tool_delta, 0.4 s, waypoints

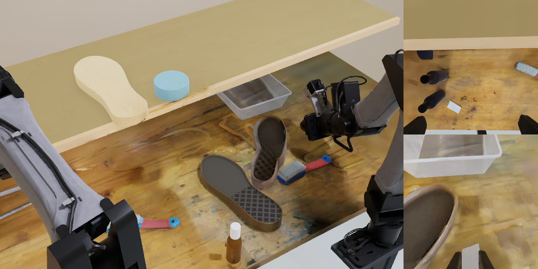R 283 798 1000, -34 59 73, 91 2 41, 18. L -325 543 545, -24 90 37, 86 1 52, 92. Camera 854, 0 64 77, 100 0 0

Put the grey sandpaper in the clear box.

R539497507509514492495
